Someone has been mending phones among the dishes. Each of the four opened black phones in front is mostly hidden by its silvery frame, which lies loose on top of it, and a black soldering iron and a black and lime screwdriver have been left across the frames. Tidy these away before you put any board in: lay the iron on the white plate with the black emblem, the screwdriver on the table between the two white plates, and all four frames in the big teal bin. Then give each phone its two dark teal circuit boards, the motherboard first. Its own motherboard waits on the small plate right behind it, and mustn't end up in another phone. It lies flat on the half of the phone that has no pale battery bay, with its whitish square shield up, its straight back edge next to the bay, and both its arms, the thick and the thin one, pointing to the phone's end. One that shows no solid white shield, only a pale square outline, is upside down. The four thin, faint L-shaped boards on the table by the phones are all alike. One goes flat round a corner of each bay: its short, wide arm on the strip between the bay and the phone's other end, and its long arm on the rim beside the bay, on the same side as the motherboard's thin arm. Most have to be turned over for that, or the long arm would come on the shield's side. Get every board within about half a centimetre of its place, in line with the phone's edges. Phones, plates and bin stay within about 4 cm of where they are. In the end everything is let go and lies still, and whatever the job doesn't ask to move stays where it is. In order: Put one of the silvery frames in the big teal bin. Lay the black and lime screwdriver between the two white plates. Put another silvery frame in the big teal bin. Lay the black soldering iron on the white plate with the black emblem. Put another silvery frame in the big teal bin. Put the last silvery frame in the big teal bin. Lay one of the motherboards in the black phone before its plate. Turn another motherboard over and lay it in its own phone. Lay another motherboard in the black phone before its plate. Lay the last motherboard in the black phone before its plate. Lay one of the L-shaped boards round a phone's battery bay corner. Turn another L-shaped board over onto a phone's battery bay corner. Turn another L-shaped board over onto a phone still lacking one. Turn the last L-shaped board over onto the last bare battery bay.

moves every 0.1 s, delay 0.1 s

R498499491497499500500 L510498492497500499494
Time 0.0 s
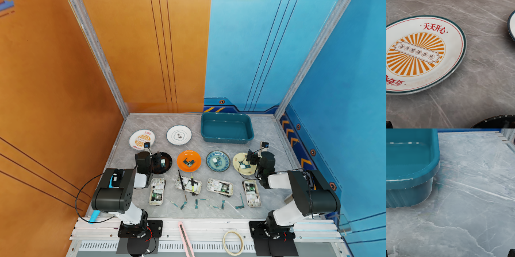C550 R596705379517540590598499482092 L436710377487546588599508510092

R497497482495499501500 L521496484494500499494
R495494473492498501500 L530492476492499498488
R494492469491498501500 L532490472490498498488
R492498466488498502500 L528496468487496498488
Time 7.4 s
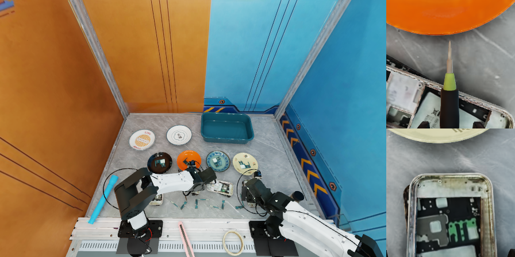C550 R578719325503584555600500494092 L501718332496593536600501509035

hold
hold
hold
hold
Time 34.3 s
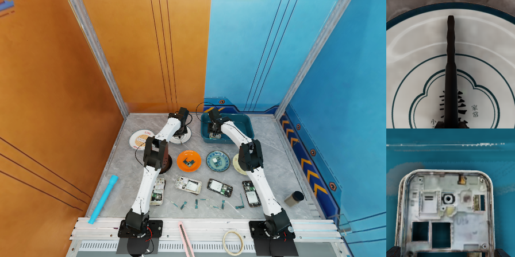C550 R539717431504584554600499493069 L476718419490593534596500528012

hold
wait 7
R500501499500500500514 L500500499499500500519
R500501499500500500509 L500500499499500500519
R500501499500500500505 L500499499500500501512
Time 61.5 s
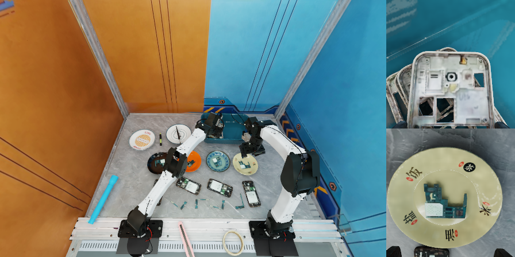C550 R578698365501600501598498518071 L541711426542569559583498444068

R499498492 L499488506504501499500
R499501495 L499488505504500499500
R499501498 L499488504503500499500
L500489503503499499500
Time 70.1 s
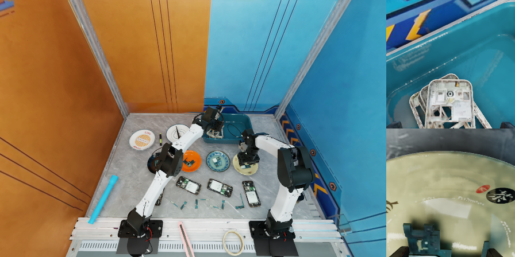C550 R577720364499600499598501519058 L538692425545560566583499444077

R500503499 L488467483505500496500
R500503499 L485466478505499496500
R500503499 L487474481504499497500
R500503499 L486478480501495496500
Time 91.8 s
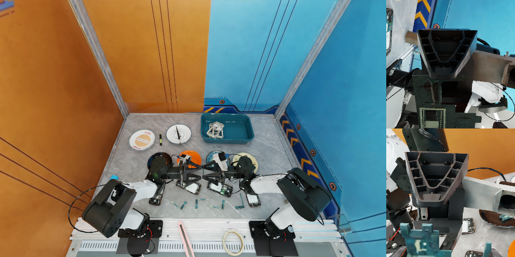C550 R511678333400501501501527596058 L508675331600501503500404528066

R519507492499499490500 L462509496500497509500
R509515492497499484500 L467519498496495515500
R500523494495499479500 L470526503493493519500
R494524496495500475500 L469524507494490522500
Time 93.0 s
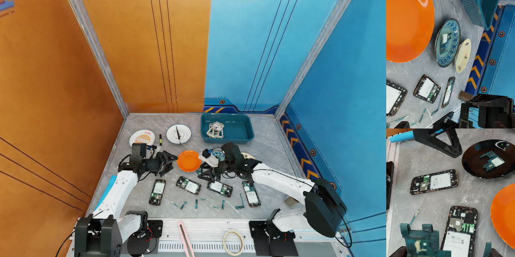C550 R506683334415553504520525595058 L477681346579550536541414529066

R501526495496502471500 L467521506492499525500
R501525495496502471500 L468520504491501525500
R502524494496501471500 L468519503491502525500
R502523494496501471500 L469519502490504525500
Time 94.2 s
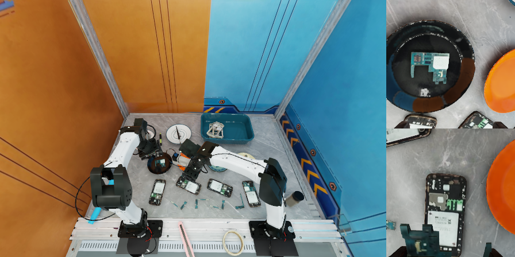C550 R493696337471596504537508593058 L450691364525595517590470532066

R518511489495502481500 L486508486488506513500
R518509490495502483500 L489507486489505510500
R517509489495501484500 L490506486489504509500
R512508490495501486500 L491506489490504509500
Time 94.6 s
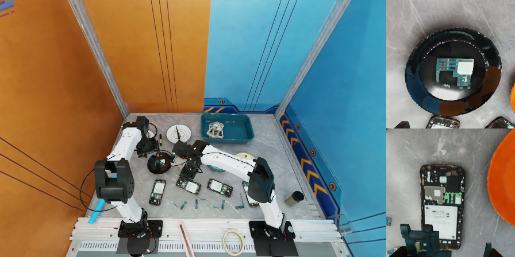C550 R493697337484599503540504592058 L445693365513599510595485529066

R512510489495500486500 L491506489490503509500
R513509489495500485500 L492506488490503508500
R513508489496500485500 L492506489490503508500
R513508489496500487500 L494505488490503507500
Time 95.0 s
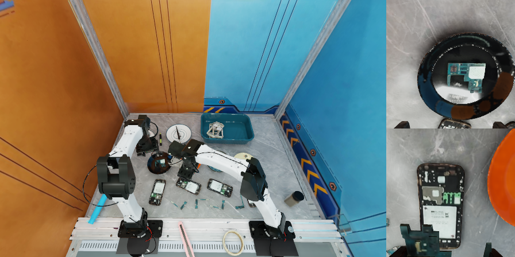C550 R492699337490600502541502591058 L443694366506600506596493526066

R516507488496500489500 L496504486491502505500
R516506489495500490500 L499503485492501503500
R515504491496500492500 L500502485493500502500
R513504491496500493500 L500502485493500501500
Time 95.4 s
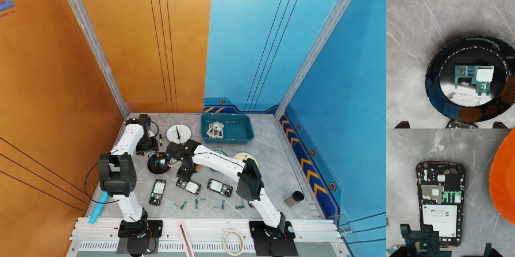C550 R492699336494600502541501591058 L441695366502600504597497525066

R514505491496500493500 L501502486493500501500
R514505491496500493500 L501502488494500501500
R512505492497500494500 L501502491496500500500
R509505494497500495500 L500502495
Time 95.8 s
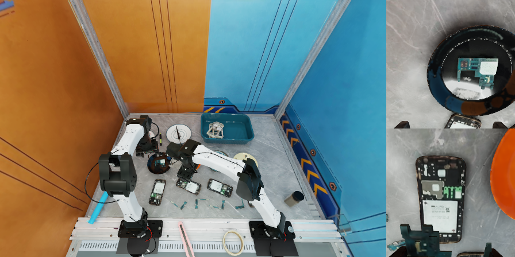C550 R493699336497600500541501591058 L441695364501600500597499524066

R506505496498500496500 L500501497
R504504497499500497500 L500501499
R501503498 L500501499
hold
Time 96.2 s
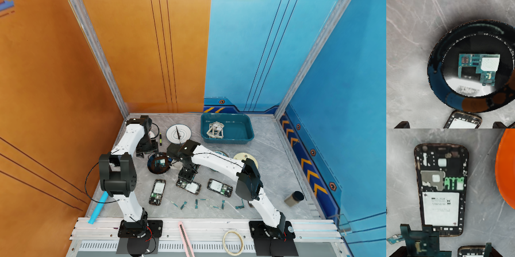C550 R495700334501600498541501591058 L441695363501600498597499524066

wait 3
R496505502
R492509503500499501500
R483520504
R476524506500498502500
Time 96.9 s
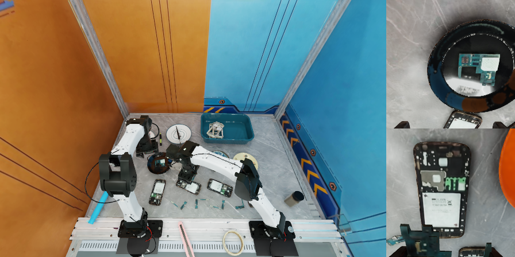C550 R495703334503600498541501591058 L441695363501600498597499524066

R473521507501497503500
R477517506502498504500
R483512505502498505500
R486509505502499505500
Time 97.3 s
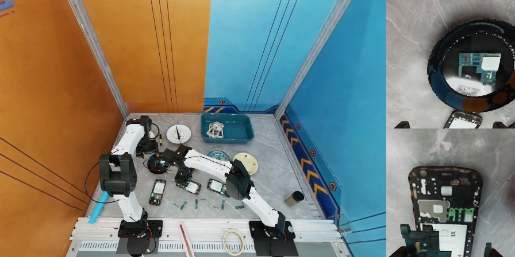C550 R490712335505600497540501592058 L441695363501600498597499524066

R489510504502499504500
R491512503501499503500
R492512502
R492511502
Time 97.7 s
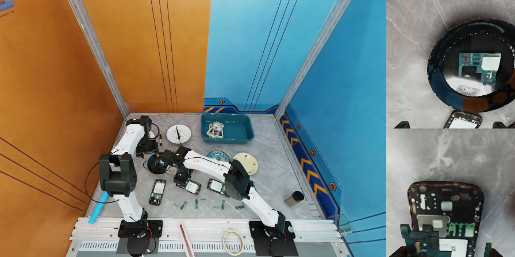C550 R488715336503600498540501592058 L441695363501600498597499524066

R492510502
R493510502
R493508501
R495506501
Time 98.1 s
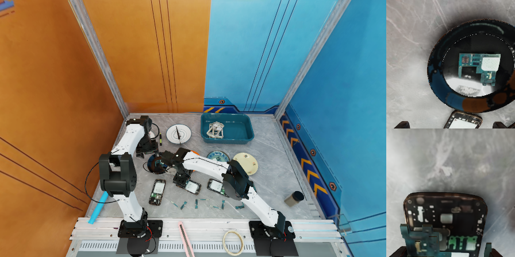C550 R488717336502600498540501592058 L441695363501600498597499524066

R495503501
R495502501
R495501501
R495501501
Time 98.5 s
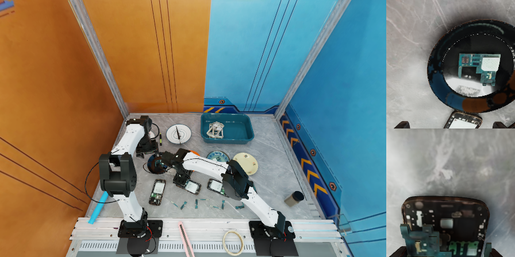C550 R487718336502600498540501592058 L441695363501600498597499524066

R496501501
R497500500
R498500500
hold
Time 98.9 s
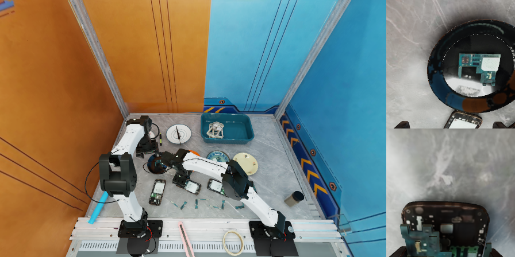C550 R487719336501600499540501592058 L441695363501600498597499524066

hold
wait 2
R499502500500499500506
R499505499
R499505499
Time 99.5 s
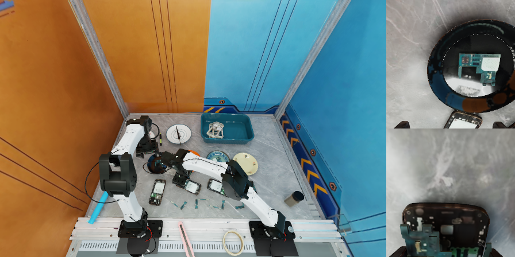C550 R486719336501600499539501592058 L441695363501600498597499524066

R499504499
R501503499
R501503500
R501502500
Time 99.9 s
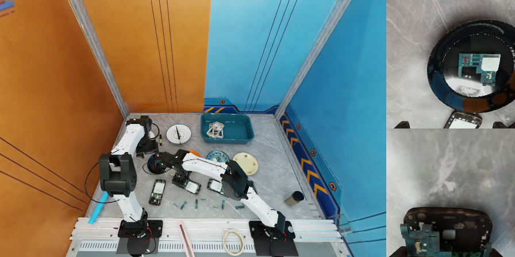C550 R486720336500600499539501592058 L441695363501600498597499524066

R501502500500500499514
R501501500500500500513
R501500500500500500508
hold
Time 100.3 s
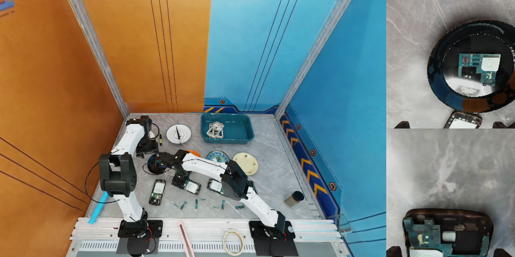C550 R486720336501600499539501592070 L441695363501600498597499524066

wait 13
R500491500
R500484500
R506471504500497500500
R511459509500495501500
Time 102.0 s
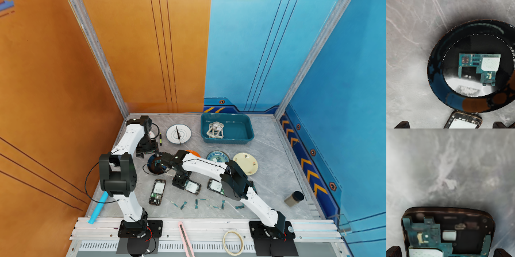C550 R486720336502600498538501592070 L441695363501600498597499524066

R513460509500494501500
R524466515500491501500
R533471521500488501500
R537476523500485501500
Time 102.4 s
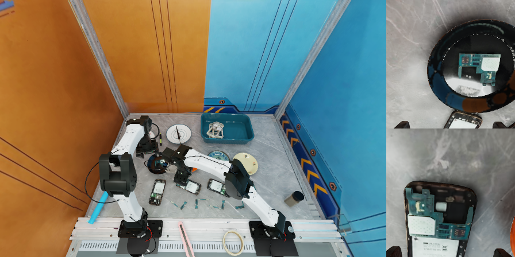C550 R490712338502600498531501595070 L441695363501600498597499524066

R537480525500483501500
R535483525501481501500
R532485523501481502500
R533485523501481502500
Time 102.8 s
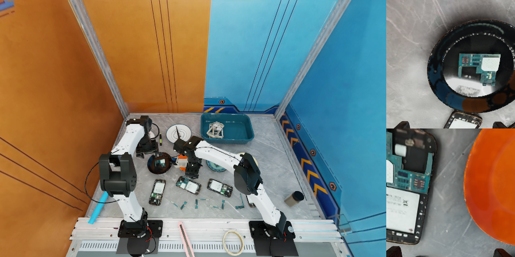C550 R503708346503600497518503598070 L441695363501600498597499524066

R533483525502480503500
R532483524502481503500
R533483525502480502500 L502501500
R534484525502480502500 L504501500
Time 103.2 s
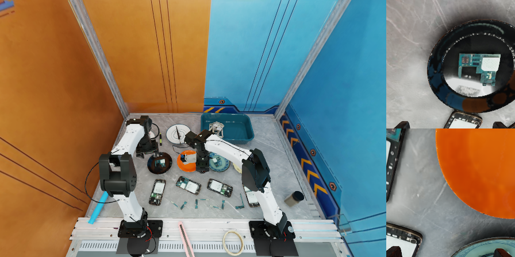C550 R514706353502600497501503600070 L441695363501600498597499524066

R534486523501480501500 L505501500
R536486522501480501500 L509502501
R535485522501480501500 L513503501
R534486519500481500500 L514503501
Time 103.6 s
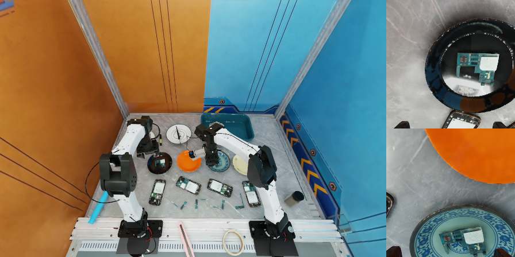C550 R524703361501600498484502599070 L443695363501600498597500524066

R525487512500485500500 L510502501
R521488508500487500500 L510502501
R518487507500488500500 L510503501
R519486508500490500500 L511504501
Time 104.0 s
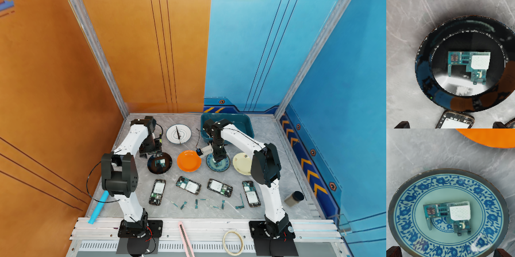C550 R532702367501600498471503596070 L446696363501600498597500524066

R518485507500492500500 L510504501
R516485507501494500500 L508503501
R513486506501494500500 L507503501
R511486504501495500500 L507503500
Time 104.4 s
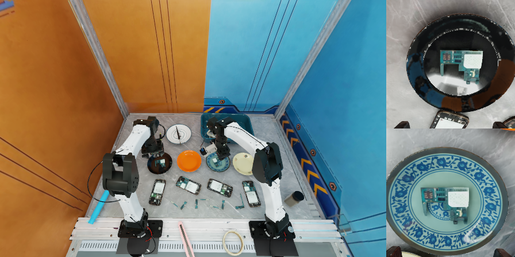C550 R536702369502600497463503593070 L449696363501600499597500524066

R511486504501495500500 L507504500
R512486505501496500500 L507504500
R511486504501497500500 L506504501
R508487503 L505503501
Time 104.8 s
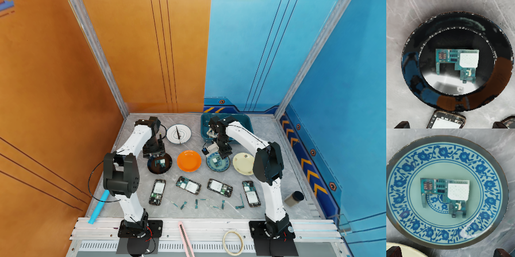C550 R539701370501600497459503591070 L450696363501600499597500524066

R506488501 L503503501
R505488500 L503503501
R504488500 L503503501
R504488500 L502503501
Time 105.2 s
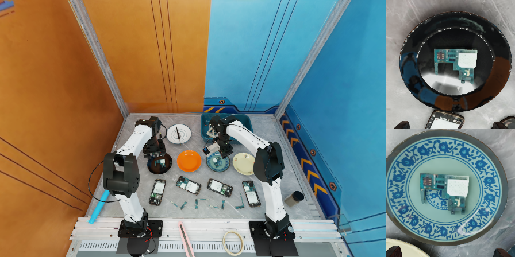C550 R539701371501600497457503590070 L451696363501600499597499525066

R504490500 L502503501
R504493499 L501503501
R503496499 L501503500
L500502500
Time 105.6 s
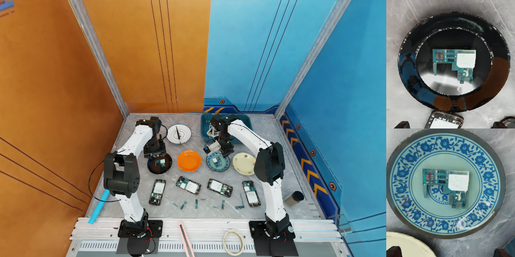C550 R540698371501600498458503591070 L451697363501600499597500524066

hold
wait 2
R497507500 L500507502499500501508
R495514498 L500514504499501501508
R492529495500501501500 L500527507500501500505
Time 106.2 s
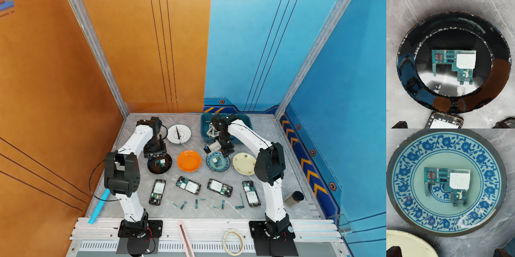C550 R541698371502600498458502591070 L451698363501600498597500524071

R490539493 L501535509
R488540494501503501500 L501535511501502500500
R485536498502502502500 L501530512502502500500
R486530501503502502500 L500524511503502500500
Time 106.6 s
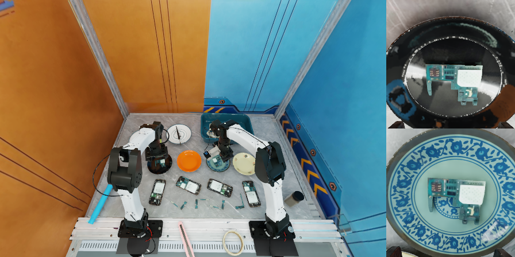C550 R541707368503600496458505591070 L451709364500600495597501524074

R489527502502502502500 L500519507503502500500
R492525501 L500515506503502500500
R493524499 L500513505502502500500
R494524497 L500511504
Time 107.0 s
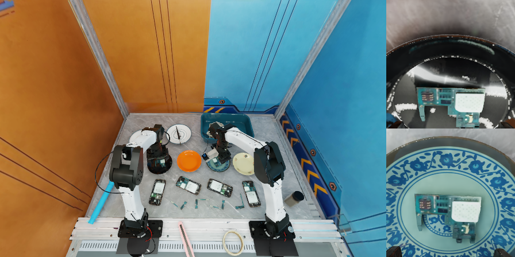C550 R539712369501600499459501591070 L451715366500600497597500524074

R494524497 L500511503
R495525496 L500510502
R495526495 L500510501
R496526494497502499500 L500509501
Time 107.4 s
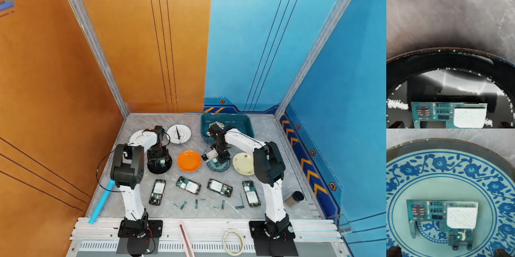C550 R538714369500600501459500591070 L451718367501600498597500524074

R496524494497502499500 L500506500
R496521494497501499500 L500503500
R496521493497501499500
R497521493497501498500
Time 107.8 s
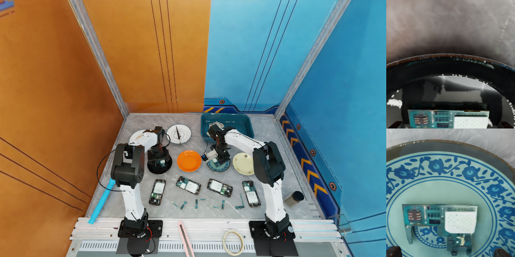C550 R538715370500600501460499591070 L451719367501600498597500524074

R497520493496501498500
R498517495497501498500
R499513496
R500506498
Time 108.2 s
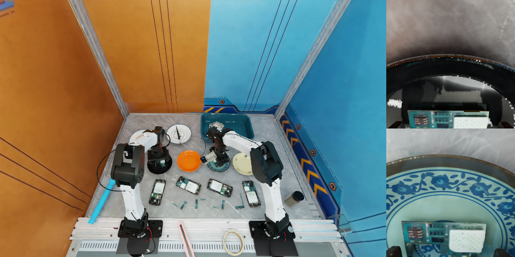C550 R537719368501600499460501592070 L451719367501600498597500523074

R500503499
R500503499
R500503499
R500503499
R500502499499499500481 L499502499500501500478
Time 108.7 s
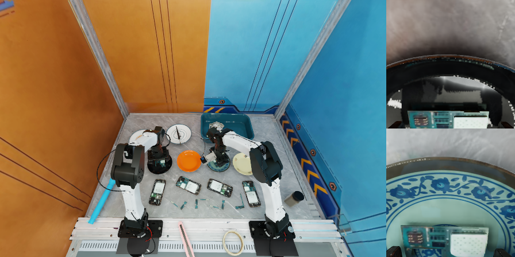C550 R537720368501600499461502592070 L451719367501600498597500523074

R501502499499499500481 L499502499500501500478
R501502497499499500490 L498501498499500501488
R502502497498500500494 L498501498499500500494
R502502497498500500494 L498501498499500500494
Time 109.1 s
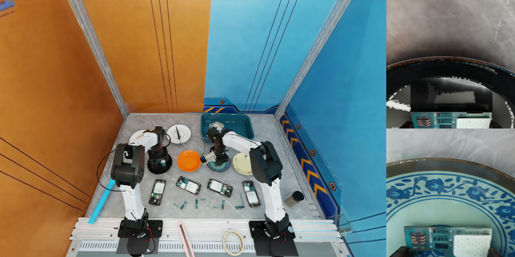C550 R537720369501600500461500592058 L452720367501600499598499522058

R502502497498500500494 L498501498499500500494
R502502497498500500504 L498501498499500500504
R502502497 L498501498
R502502497 L499501498
R502502497 L499501498
R502502497 L498501498
R502502497 L498501498
R502502497 L498501498
R502502497 L499501498
R502493497 L498496498
R502484497 L498491498
R501467489498505500500 L498478497
R501450482498510500500 L499464495
R498446476501516501500 L500456485500503500500
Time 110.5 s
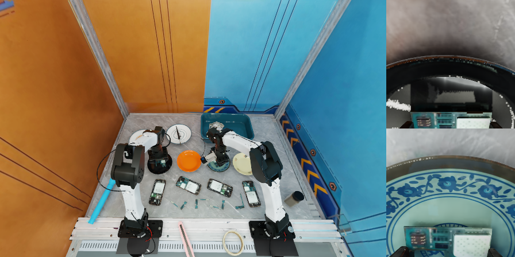C550 R538719366503600496463504593058 L452719366501600497598500521058

R496446471503521502500 L500451477502506500500
R497455475504519503500 L500457476503506500500
R500465472502521502500 L501465466501507500500
R501472471502523502500 L501474460499509501500
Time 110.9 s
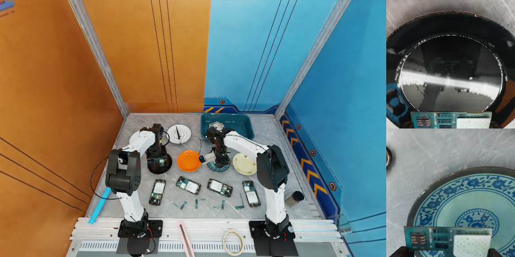C550 R536709358503600497477504597058 L452708362501600499599499517058

R501475475502520502500 L501480463499508501500
R499470474503521503500 L501477463500509500500
R498468475504523503500 L501476462501510500500
R499471477503521503500 L500478466501508500500
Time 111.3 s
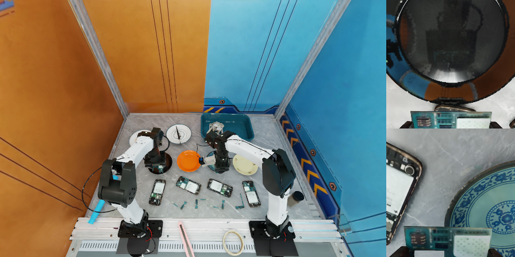C550 R536706350503600496496504600058 L453704350501600498600499508058

R499471475503521503500 L501477464501509500500
R500473476503521503500 L501479465500509500500
R500474476502520503500 L501481464500508500500
R500477484502515503500 L500484474499506500500
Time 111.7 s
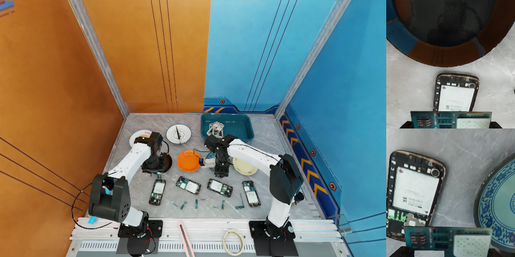C550 R536702342503600496514503599058 L453699340501600498600499499058

R500478487502514503500 L499486478499505500500
R500480488502513503500 L499488480499504500500
R500480486502511503500 L500488479500504500500
R499479488503510503500 L500487481500503500500
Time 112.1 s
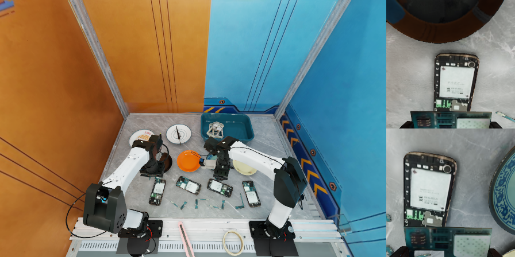C550 R536700338504600496526503596058 L453697334501600498600499493058

R500480490503508504500 L500488484500503500500
R500481492503508504500 L499490485
R500482492502507503500 L499491485500502500500
R499481493503507503500 L499490485500502500500
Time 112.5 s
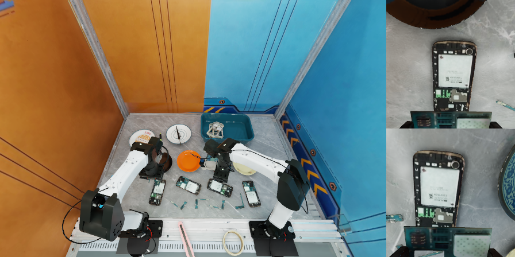C550 R535699334504600496533502594058 L454696330501600498600499490058

R499482493503506504500 L500490487
R500482495503504504500 L499491490
R500482498503503504500 L499493492
R500484499503502504500 L499493494
